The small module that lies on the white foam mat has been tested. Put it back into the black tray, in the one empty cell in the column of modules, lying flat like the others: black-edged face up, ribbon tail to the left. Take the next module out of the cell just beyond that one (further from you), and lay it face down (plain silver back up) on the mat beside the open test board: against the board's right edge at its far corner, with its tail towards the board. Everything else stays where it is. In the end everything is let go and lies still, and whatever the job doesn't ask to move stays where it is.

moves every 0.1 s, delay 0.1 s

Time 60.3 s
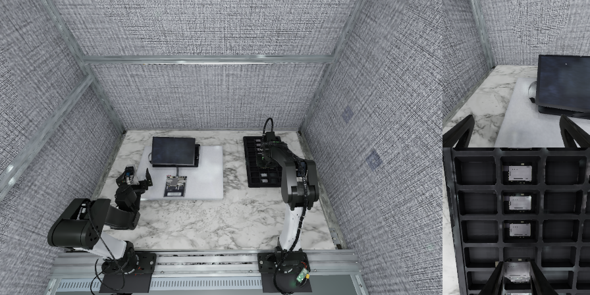C551 R553715391501595530600499500028 L397690368480511597598510519093

R500495501
R500496500
R500496500
R500496500
R500496500
R500497500
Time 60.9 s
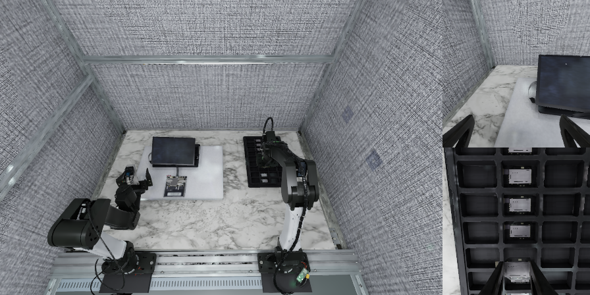C551 R553715392501595531600499500028 L397690368480511597598510519093

hold
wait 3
R502503499
R504504499501500500500
R504507499
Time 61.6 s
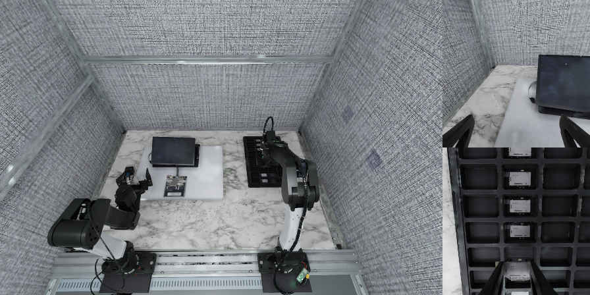C551 R553714392501595532600499500028 L397690368480511597598510519093

R504511498
R504513496
R503515495
R503515495
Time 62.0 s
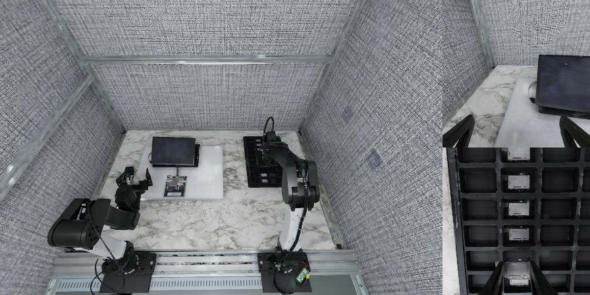C551 R553714393501594534600499500028 L397690368480511597598510519093

R503516495
R503516495
R503516495
R503516494
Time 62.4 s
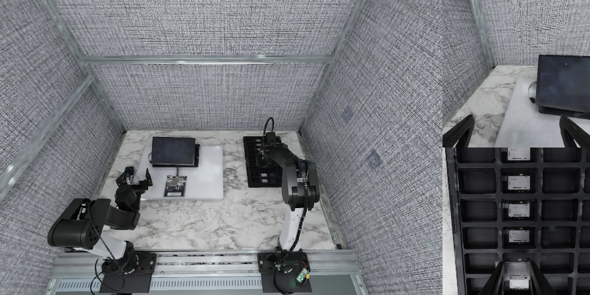C551 R553715393501594535600499500028 L397690368480511597598510519093

R503516493497500500500
R503515493496500500500
R503514493496500500500
R503514493496500500500
